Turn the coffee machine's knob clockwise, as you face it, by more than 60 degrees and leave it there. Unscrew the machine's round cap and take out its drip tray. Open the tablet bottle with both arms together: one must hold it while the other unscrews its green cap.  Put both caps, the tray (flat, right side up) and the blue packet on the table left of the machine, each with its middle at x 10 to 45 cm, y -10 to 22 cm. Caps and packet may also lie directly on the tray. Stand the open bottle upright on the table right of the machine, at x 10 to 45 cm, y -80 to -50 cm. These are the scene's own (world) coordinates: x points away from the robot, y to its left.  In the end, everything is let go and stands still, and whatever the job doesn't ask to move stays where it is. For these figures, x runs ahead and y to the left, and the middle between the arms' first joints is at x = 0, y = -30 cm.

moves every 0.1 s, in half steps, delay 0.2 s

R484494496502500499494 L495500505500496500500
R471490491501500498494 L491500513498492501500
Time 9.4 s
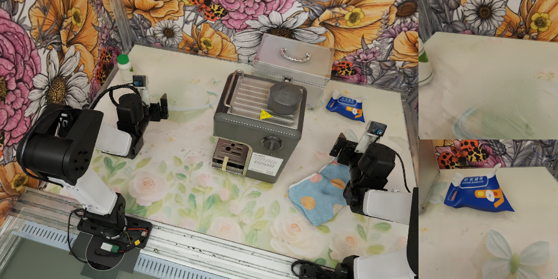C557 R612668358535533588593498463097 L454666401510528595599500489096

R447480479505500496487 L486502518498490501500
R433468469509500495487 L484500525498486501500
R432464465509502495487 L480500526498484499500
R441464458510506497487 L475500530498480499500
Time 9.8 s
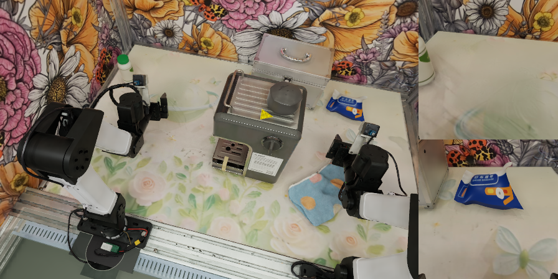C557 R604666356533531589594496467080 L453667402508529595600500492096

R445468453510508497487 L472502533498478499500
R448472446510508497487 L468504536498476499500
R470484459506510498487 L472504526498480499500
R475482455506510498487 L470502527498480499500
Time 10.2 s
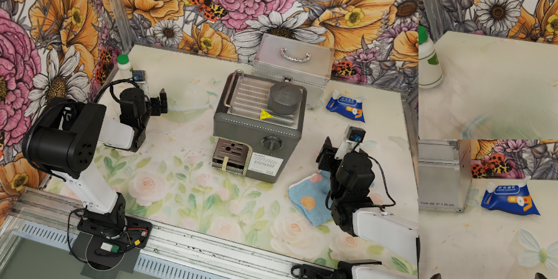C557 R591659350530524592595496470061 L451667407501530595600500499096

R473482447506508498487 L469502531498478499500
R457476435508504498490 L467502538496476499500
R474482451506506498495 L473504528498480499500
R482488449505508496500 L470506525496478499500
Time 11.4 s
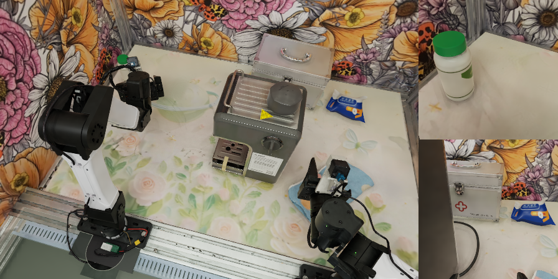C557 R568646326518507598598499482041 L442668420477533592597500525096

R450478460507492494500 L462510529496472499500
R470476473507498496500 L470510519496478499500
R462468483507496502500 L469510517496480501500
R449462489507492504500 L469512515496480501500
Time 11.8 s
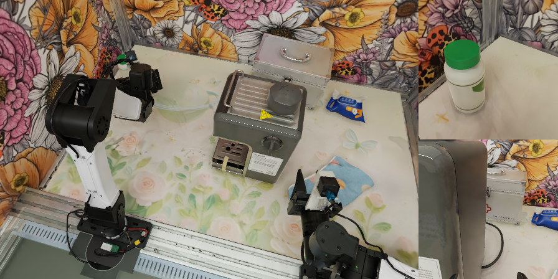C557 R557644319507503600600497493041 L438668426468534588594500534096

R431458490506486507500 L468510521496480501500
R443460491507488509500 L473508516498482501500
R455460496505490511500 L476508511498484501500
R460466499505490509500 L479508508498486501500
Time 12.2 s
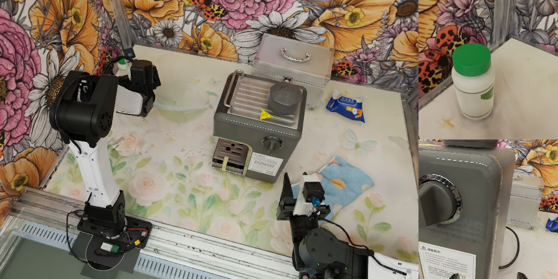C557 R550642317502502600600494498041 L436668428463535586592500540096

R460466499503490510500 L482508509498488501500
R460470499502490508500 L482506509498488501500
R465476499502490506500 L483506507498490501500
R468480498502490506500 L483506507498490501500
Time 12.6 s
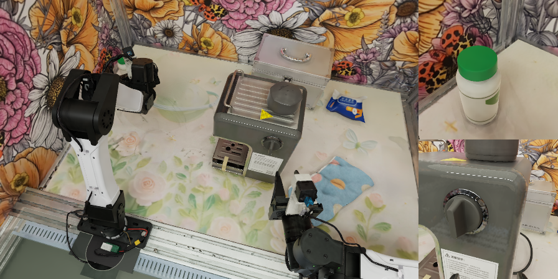C557 R544639317498501600600497502041 L435669429459535584590500543096

R477480498502492506500 L485506504498492501500
R477478498502492508500 L485506506498490501500
R475478499502492508500 L485506506498490501500
R471480500502492506500 L484506509498490501500
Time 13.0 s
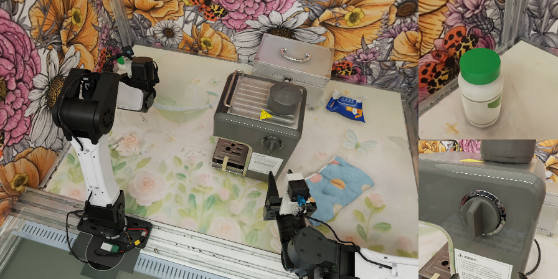C557 R541639317495502600600496505041 L434669430458535583589500545096

R473480499502492506500 L483508507498490501500
R479480498502494506500 L485508504499492502500
R485480498502494506500 L487508504499492502500
R487482497502496506500 L488506503499494502500
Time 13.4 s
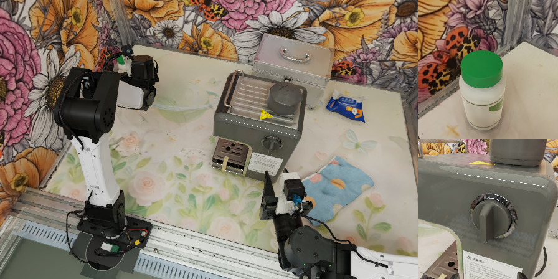C557 R538639318493502600600496507041 L433669431456536583588500547096

R489482499502496506500 L488504503500494500500
R489484499502498506500 L490502503500494500500
R491482498502498506500 L490502503500494500500
R491484498502498506500 L490502503501494502500
R491482498502496506500 L490502503501494502500
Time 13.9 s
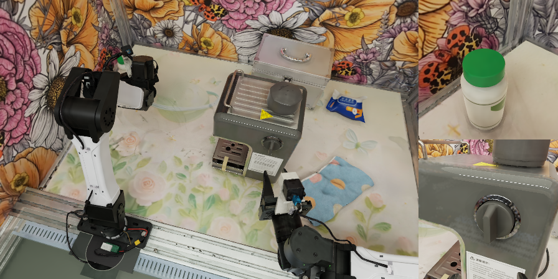C557 R538638317492502600600496508041 L433669431456536582588501547096

R491482498502496506500 L490502503
R491482498502498506500 L490502503
R491482498502498506500 L490502503
R493482498502498506500 L493502504
R491484498502498506500 L493500504
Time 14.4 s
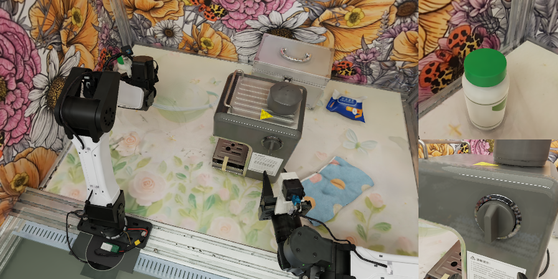C557 R538638317492502600600496508041 L432670431455536582588501548096

R491484498502498506500 L496498501
R491484498502498506500 L496498501
R491484498502496506500
R491484498502496506500
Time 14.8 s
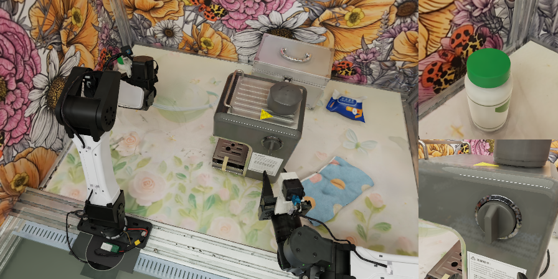C557 R537638317492502600600496508041 L432670431454536581587502549096

R493486498
R496486499
R496486499
R496486499
R496486499
R496486499
R496488499
R498494499
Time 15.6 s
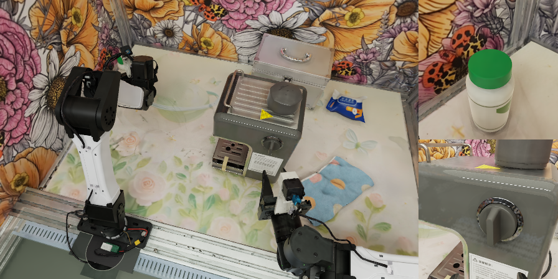C557 R537637317491501600600498509041 L431670431453535581587502549096

hold
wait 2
R499498513500506500495 L490496517
R499496527500512500495 L480492533
R501494548500520500492 L467490555498500499494
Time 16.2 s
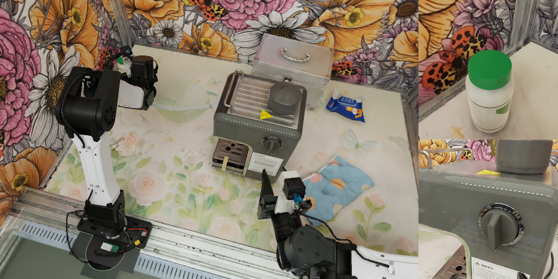C557 R537636317491501600600499509039 L431669432453535581587501550096

R502494562500524500494 L464496566496504499494
R502494545501518502500 L480508547492506500487
R502496537501512502500 L489518534488510501487
R503498534501510502500 L495524528486510502487
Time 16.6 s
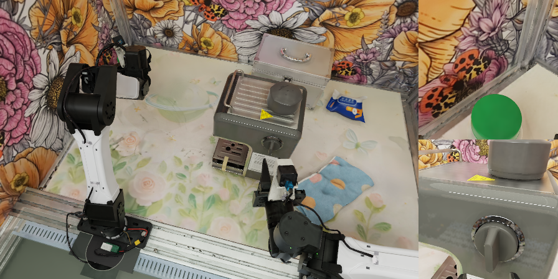C557 R536635326503501600600497497031 L423665442450532581584497553086

R503500534501510502500 L499518527488510503487
R502502529501508502500 L499514519490508503490
R500502516501502502494 L504516507490508503500
R501502510500502500494 L509514504492508502500
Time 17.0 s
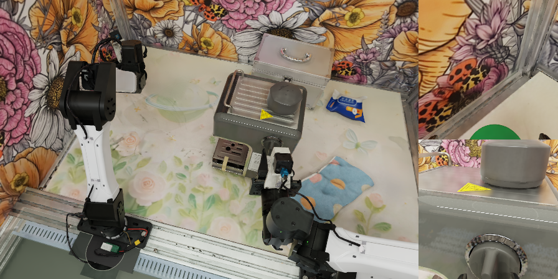C557 R536635330507501600600498493031 L421666446451533580585498553067

R502502508500502500487 L511514503492508502500
R502504506500502500487 L509512502492508502500
R502504506502502529489 L509512502492508502500
R502506506505500555495 L509510502492508502500
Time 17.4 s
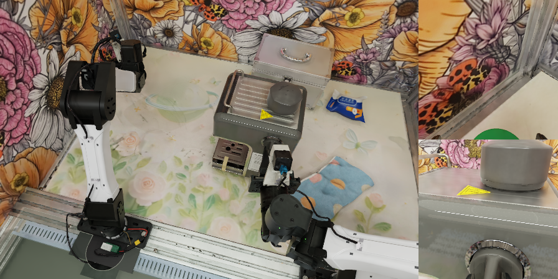C557 R536634331507501600600499493018 L421667446451533580585499553067

R498506507508498595500 L509510502494508502500
R498506507510498628500 L507510502494508500500
R495506505512498650500 L507510504494506500494
R493506506514496662500 L507510502494506502494
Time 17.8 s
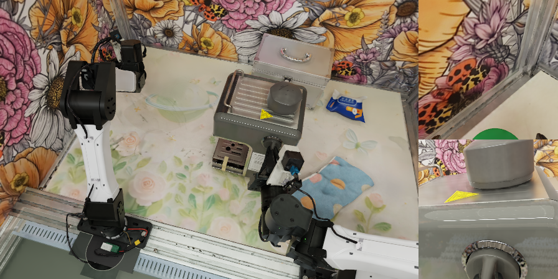C557 R537634331509501600597524491011 L421667446451534581585499552067

R491506507513494669500 L507510504494506502487
R491504505514494670500 L509512502492506502487
R489504505514492658500 L507512502492506502487
R487502504513492644500 L507510502494506502487
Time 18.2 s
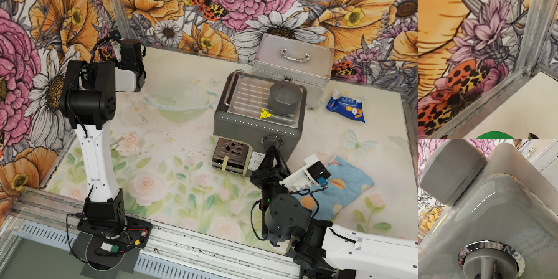C557 R539635331511501599547588494010 L421667447451534581585499552050

R487500506511492607500 L506512500494506502487
R487498504509492576500 L506514500492506502487
R487498504507492548500 L506514500492506502487
R487496504504492530500 L507512502492506502494
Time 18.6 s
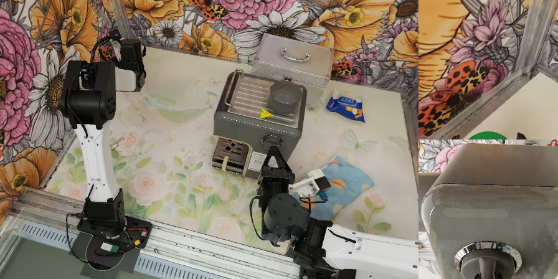C557 R539635331512501599498600499010 L421666447451533581585499552040

R488496503503492520532 L507496502492506502494
R488496501504492513532 L506480500492506500494
R492498500503494510517 L515460488494514502504
R498502499 L524442473496522501500
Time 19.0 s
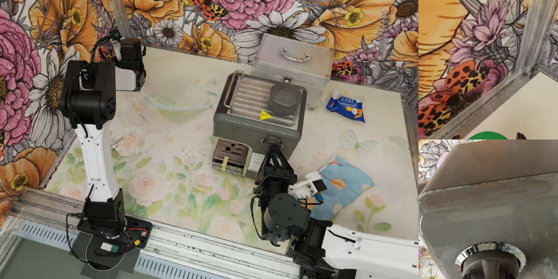C557 R538635331509501600483598501041 L421666447451535580585500552040

R499506490500494500500 L538434448498536501500
R500506479499490496500 L550428432502544499500
R502508479498490494500 L547438444504542501500
R503518472498484484500 L554446446506546500500
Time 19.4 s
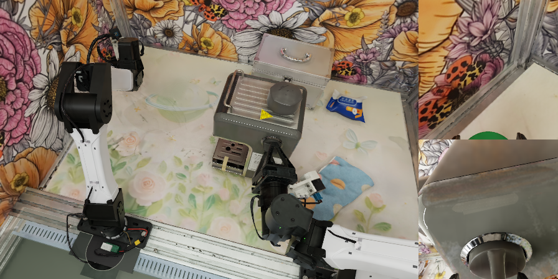C557 R537633330507499600479598502042 L423664442458538582589501545040

R501528466496480472500 L559456442506550500500
R500528469496480470500 L553462444506546500500
R499528465496484470540 L557454443511548501500
R496532462494488471540 L561450442513552501500
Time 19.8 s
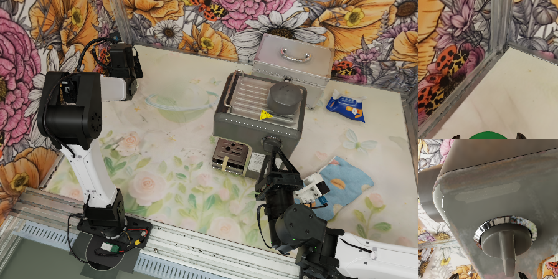C557 R537632326498498600479598502042 L429661432475541588596501527040

R497538466494492471535 L555456445513546501500
R501540475496490464516 L559456442513548501500
R503544482496486455508 L563458437513552501500
R504544484497486457500 L558464440511548501500
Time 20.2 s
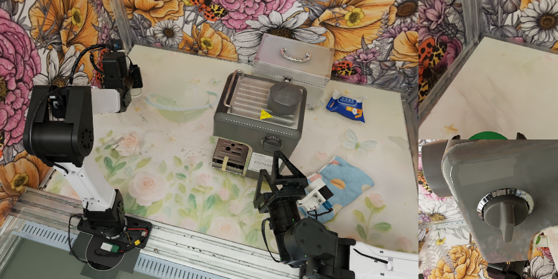C557 R534631319487498599486599500096 L435659422493540591600500507040

R496542487498478455500 L561462435510550499500
R490548488499474451500 L566466430510554499500
R489548491500476454500 L559476434508548500500
R488548493501474452500 L563480427506550500500
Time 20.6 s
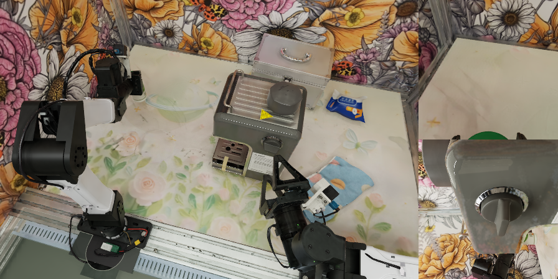C557 R534633317478500598499600500096 L441656413512538592599499488040

R488550493503472449500 L567484421504554501500
R490546494502476456500 L560486425504548501500
R490548492504474455500 L563486420504552501500
R487550491506472453500 L566488415504554501500
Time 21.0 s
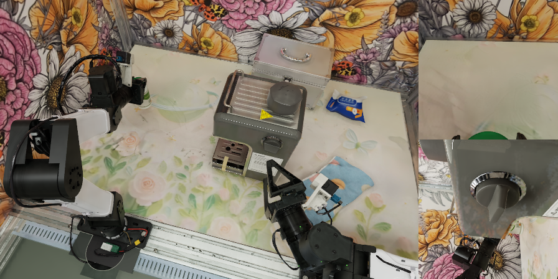C557 R533635316467501594514599504096 L448654404530537588595498469040

R490550492504474455500 L559492421502550499500
R487546491507472457500 L563492414502552499500
R487548489508470454500 L566494409502554499500
R489550489507474459500 L560498415502550499500
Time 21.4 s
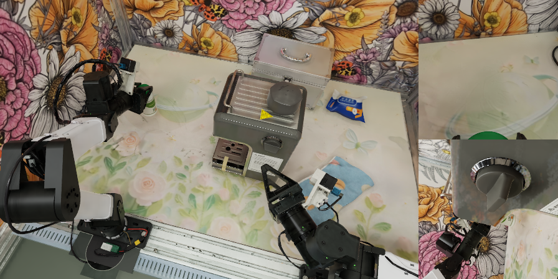C557 R532636315456503590527596510096 L454652395546536581587499451040

R486550487507470459500 L562498410502552499500
R486550485509468458500 L563500406501554498500
R489546489508472462500 L558500409501550498500
R485550483510470460500 L561500404501552498500
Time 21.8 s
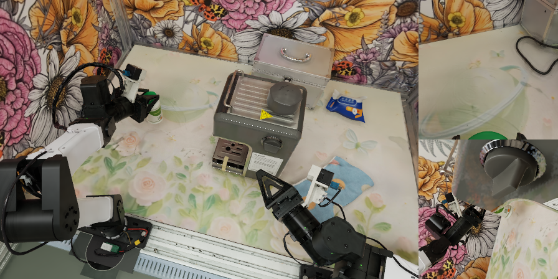C557 R531638314446505584538590520096 L461651385561537571576499435040

R485550483512468459500 L565500399501556498500
R489546484511472464500 L559502405499552496500
R489546484513470463500 L564502399499554496500
R486546481513468463500 L566502393499556496500
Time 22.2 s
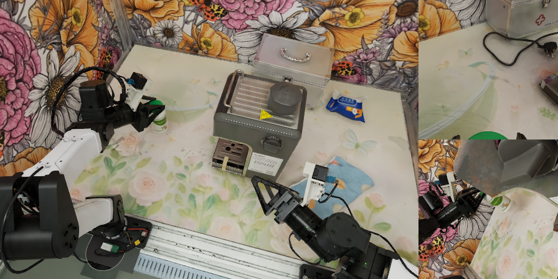C557 R530640313436508577548582531096 L467651376572537559563500422040

R489544482512470468500 L560498401500552494500
R488544480514468467500 L559494397500554494500
R488544480516466467500 L560494394500556494500
R489542482514470469500 L554492402500552494500
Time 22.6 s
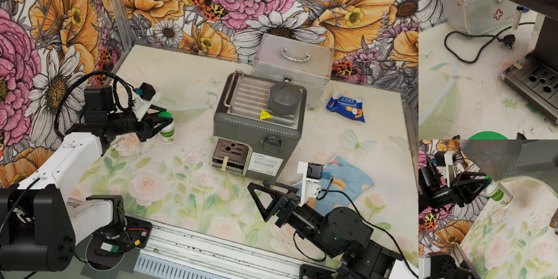C557 R528642311428512568553573544096 L473651365582538543547500411040

R488542480515468471500 L553484400502552491500
R486542479516466469500 L553478398502554491500
R491538482515470473500 L547476408504550491500
R489538482517468472500 L546474404503552489500
